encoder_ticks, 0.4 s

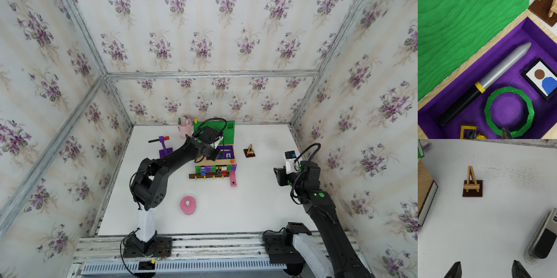R joints -5 46 34 -26 -10 -8, 277 -297 180, 80 11 -59, 13 -99 0, 49. L joints -35 115 92 -33 1 2, 417 5 125, 44 -34 -83, -61 -79 0, 23. Camera -118 48 884, 64 -2 -77, -2 -100 0
1991,2569,2434,1753,1939,1959,49,1651,3361,3094,1668,2058,2072,23

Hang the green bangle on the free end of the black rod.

1991,2569,2434,1753,1939,1959,50,1647,3403,3119,1673,2056,2075,24
